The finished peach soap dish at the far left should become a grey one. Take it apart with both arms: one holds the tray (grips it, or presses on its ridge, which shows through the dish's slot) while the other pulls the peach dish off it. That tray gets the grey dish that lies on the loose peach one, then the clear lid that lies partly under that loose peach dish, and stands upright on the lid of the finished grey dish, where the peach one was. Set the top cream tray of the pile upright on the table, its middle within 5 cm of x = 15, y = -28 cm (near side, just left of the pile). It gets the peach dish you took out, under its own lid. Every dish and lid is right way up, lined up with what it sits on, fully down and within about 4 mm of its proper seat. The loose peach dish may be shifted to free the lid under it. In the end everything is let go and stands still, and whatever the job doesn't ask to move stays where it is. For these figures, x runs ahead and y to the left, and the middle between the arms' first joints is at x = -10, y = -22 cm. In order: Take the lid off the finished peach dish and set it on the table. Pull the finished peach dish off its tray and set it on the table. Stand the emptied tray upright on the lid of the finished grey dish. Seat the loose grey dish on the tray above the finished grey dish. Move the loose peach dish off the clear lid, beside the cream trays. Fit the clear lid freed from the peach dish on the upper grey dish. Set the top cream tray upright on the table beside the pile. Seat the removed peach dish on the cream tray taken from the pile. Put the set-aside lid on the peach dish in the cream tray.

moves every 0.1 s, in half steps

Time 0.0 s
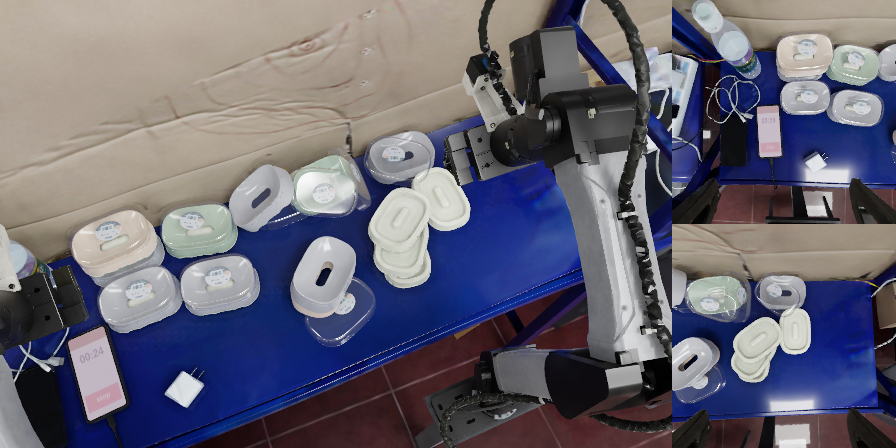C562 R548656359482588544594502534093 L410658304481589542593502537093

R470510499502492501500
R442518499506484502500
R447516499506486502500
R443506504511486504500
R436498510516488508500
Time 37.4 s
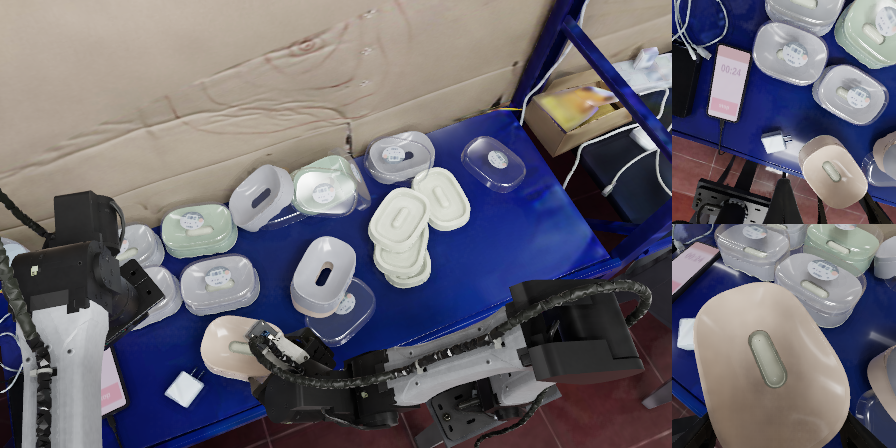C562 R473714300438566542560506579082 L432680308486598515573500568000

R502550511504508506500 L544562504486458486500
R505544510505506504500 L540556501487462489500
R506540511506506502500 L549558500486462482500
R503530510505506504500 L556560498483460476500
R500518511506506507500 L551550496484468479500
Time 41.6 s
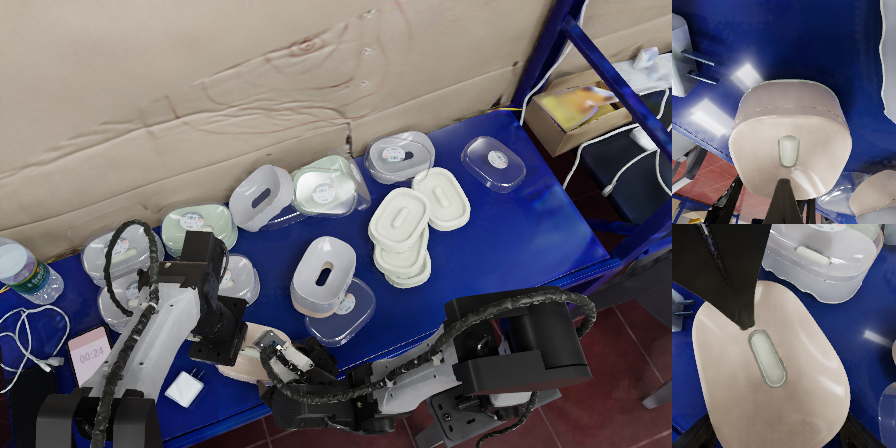C562 R474727302439566545563504578081 L465720306522597493525502597000

L502518505
L503514510
L504514512
L505514515507500498500
L506514513506500500500
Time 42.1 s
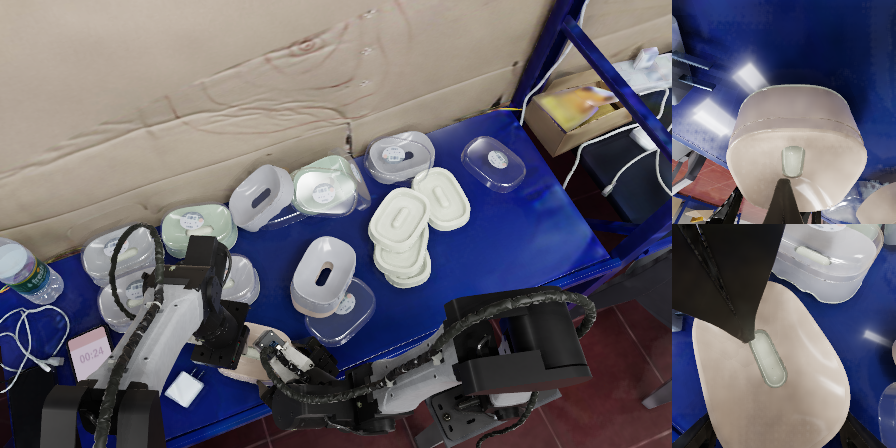C562 R474727302439566545563504578081 L465723305522597492525503597000

L506516513
L506516513506498500500
L503516514506498500500
L502516511
L503516514506500500500
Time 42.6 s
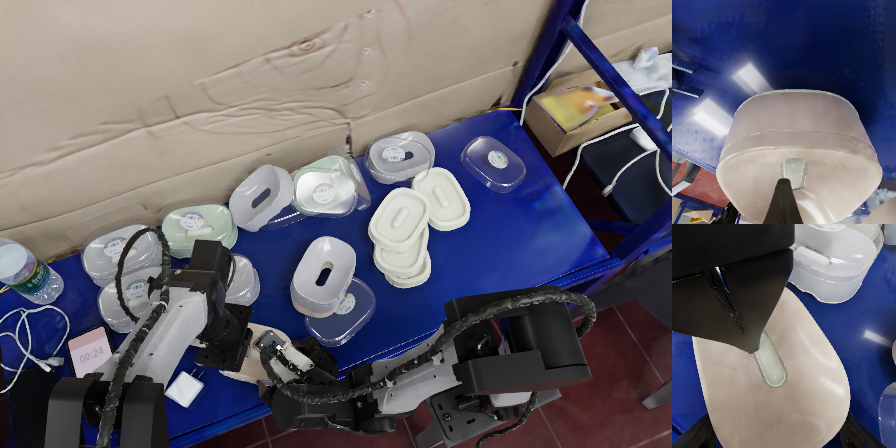C562 R474727302439566545563504578081 L466726305522597492525503597000

L503514514506500500500
L503514514
L504516512506498500500
L504516512
L500500500500500500500
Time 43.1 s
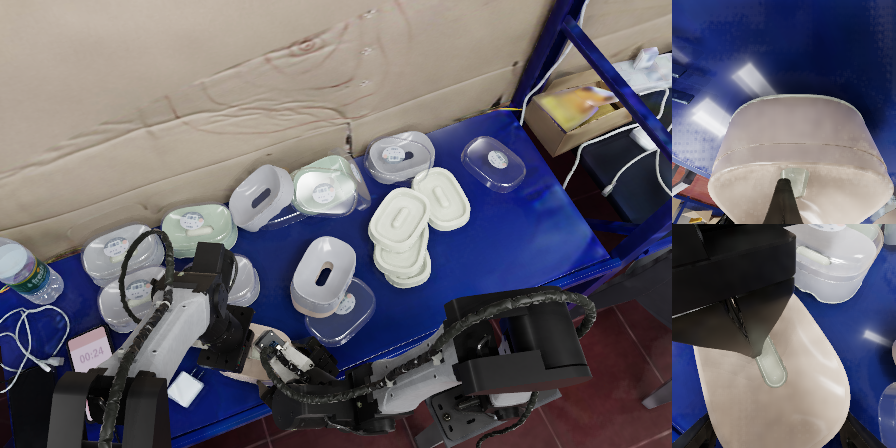C562 R474727302439566545563504578081 L467727305522597492525503597000

hold
L500498500
hold
R500496500 L500500500
R500492500 L500502500
R500486500 L499504502
R498482499 L499506502
R496484500 L499506504
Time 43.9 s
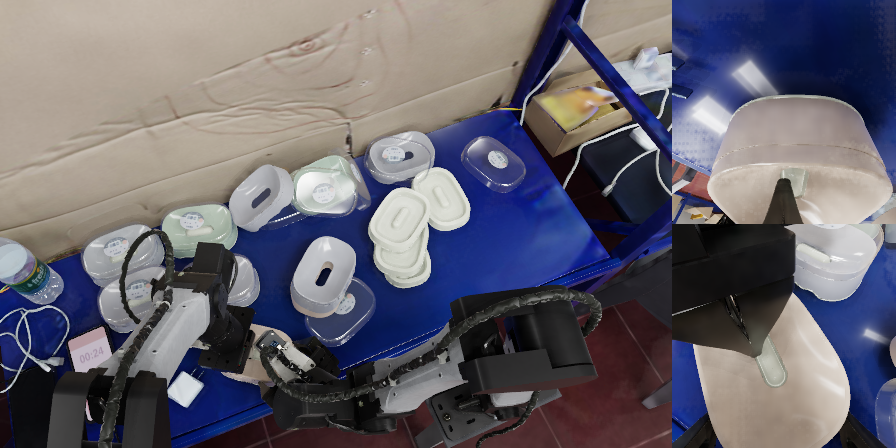C562 R475727301440567544562504578081 L467727305523597491525503597000

R495486502 L497508503
R492486503 L494508504
R492486503 L494508504
R491486501 L494506504
R491486501 L494508504
R490486503 L494508504
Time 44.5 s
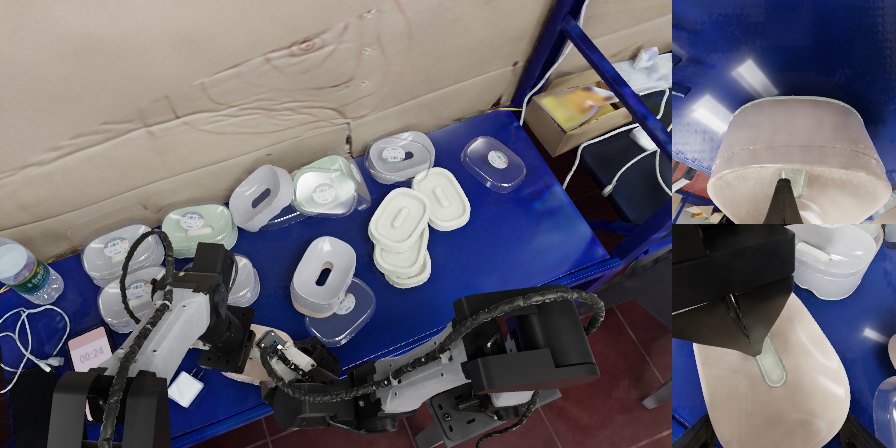C562 R475727301440567544562504578081 L468727305524597491525503597000

R490486503502502505500 L494506504
R490488503502502505500 L494506504
R490488503502502505500 L494506504
R492488503502502505500 L494506504
R492488503502502505500 L494506504
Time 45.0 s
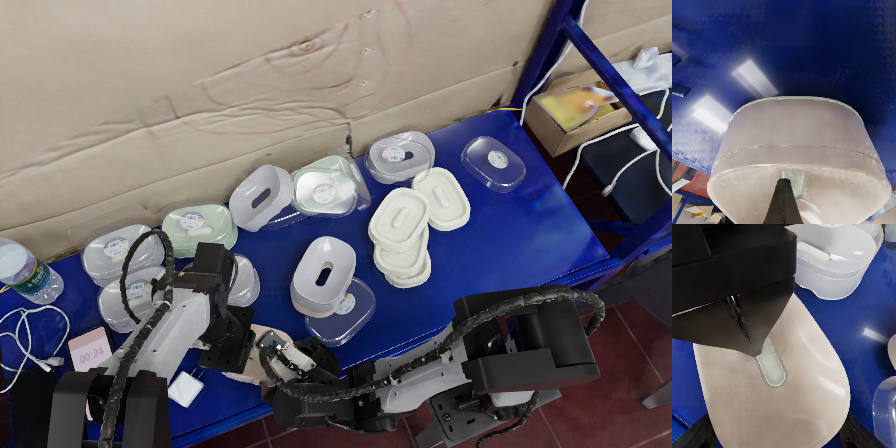C562 R475727301441567544562503578081 L468727305524597491525503597000

R492488503502502505500 L494506504
R492488503502502505500 L494506504
R492488503502502505500 L494506504
R492488503502502505500 L494506504
R492490503502502505500 L494506504
R492490503502502505500 L494506504
R492490503502502507500 L494506504
R492490503502502507500 L494506504
R492490503500502506500 L494506504
R493492502500502506500 L495502502
R493494502500502506500 L495498502
R491498501 L493494506
R493502502 L495490509503500503500
R493506502 L493492512505500504500
R494510500 L492496516507498503500
R505522498 L494496510
R510532495497498490500 L497496507
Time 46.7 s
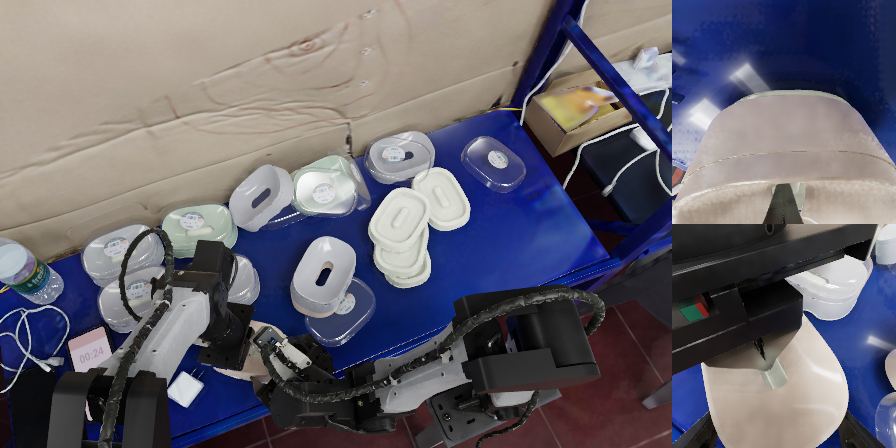C562 R471722302435560547563508577081 L467727306522597493525501597000

R516538493497496486500 L498496506
R527550496497496480500 L499496504
R534556496497496475500 L499496504
R534556496497496475500 L499496504
R532556495499496476500 L499496504
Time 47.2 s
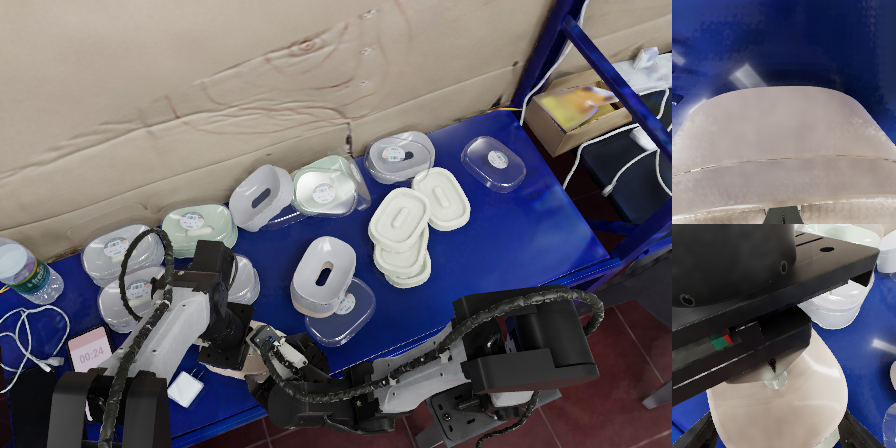C562 R470721302434558547563510577080 L467727306522597493525501597000

R532552495498496478500 L499496504
R530544494497496480500 L499496504
R526534495496496483500 L499496504
R526534495496496483500 L499496504
R526534495496496483500 L499496504
R522530493497496486500 L499496504
R522528493497496486500 L499496504
R514518497499498491500 L496482505
R507506498499500497500 L493468506
R506490500 L487442501500500500500
R504474501500500500500 L481416495498500499500
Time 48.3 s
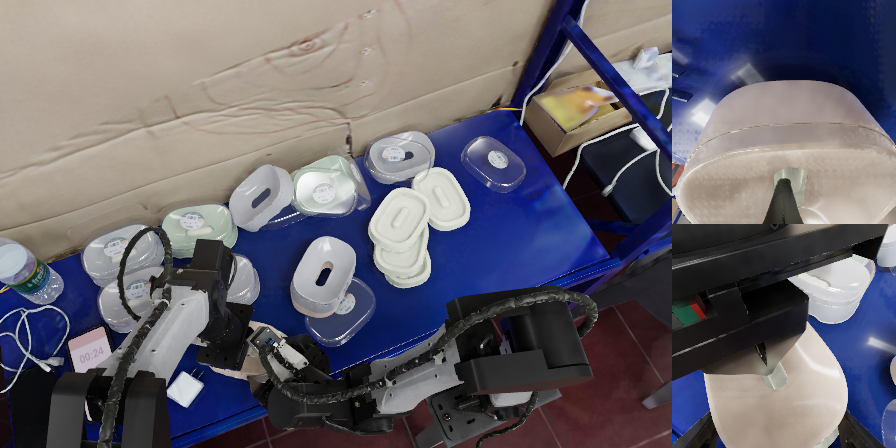C562 R471723303436561548564507577080 L466725306522597492525503597000

R510462502500500496500 L474394494499508502500
R513452501501500492500 L470382489501518503500
R503450499 L478408485499518502500
R500430504499500502500 L478430485502528505530
R502412511500502504500 L477446487505536508530
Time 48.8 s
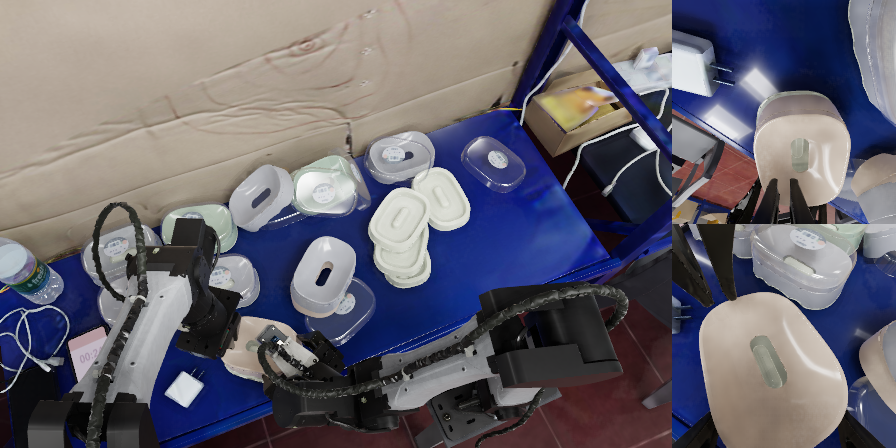C562 R478721303444568547564499577080 L462712306519598489535504594020

R511392517501504509500 L477448493510542508519
R517382524502506511500 L477446500514544508500
R517398522503506510500 L481450499515538506500
R516402525501506513500 L482452497513536505500
R514398531500506517500 L482454497513536505500
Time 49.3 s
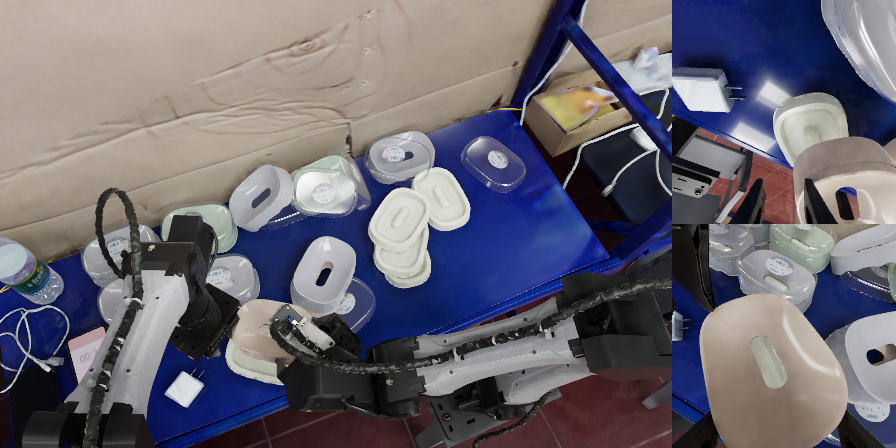C562 R485708307446569549566499575080 L458709304512599488557503582030

R510390534500504522500 L482456497512534507500
R512396547501502526500 L484454498515536506500
R516412560501500526500 L485454499517538506500
R515430557502498522500 L489456500516536504500
R521448557504494517500 L490460498515536506500
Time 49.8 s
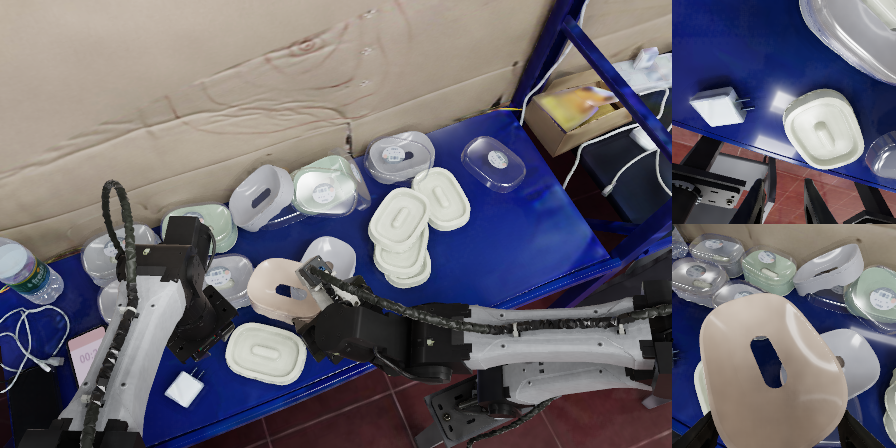C562 R491696319444565551571507570080 L455707303506599490573502568030

R523460556506490513500 L491462496515536506500
R526460561508490514500 L491464496515536506500
R525456563509490514500 L493466495515538506500
R521450562513490518500 L497472492513538505500
R520448565514490518500 L497476490513538505500
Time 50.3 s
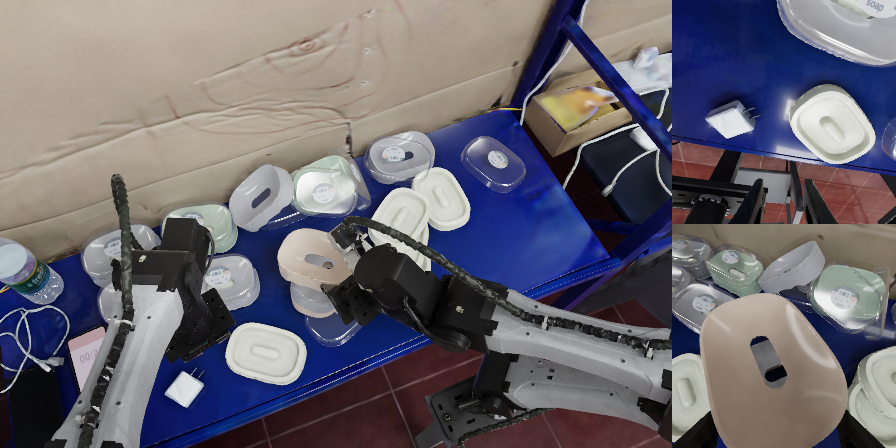C562 R503697332447567551574508567080 L452705303501600494586502552030

R502448544514488518500 L498478495512528502500
R505444543519488518500 L498478499514528503500
R512444547521490519500 L499478502516530502500
R531442563523496519500 L500478500516534502500
R517442551523494519500 L500476504516526502500
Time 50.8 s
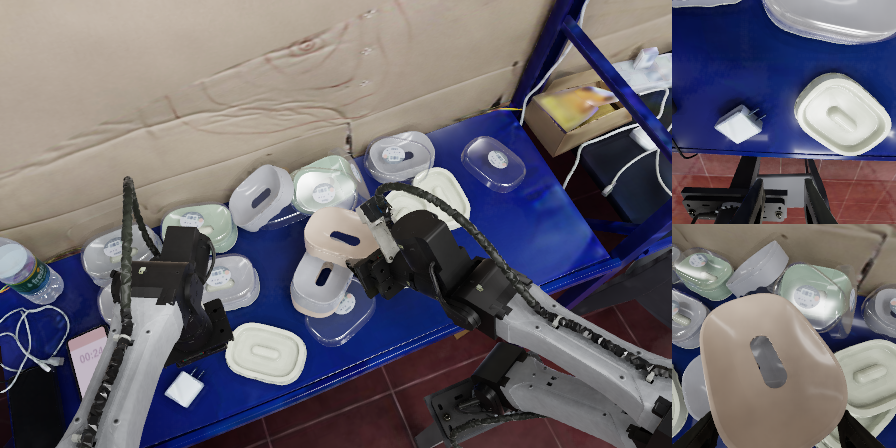C562 R513698342449567553577509563080 L451705301499600497593502536030

R518444543525492518500 L502478507517528500500
R524446543526492516500 L503480508519530501500
R544448553526498516500 L504482506519534501500
R526444544527496514500 L503478508519526501500
R526448538527492513500 L505478510519528501500
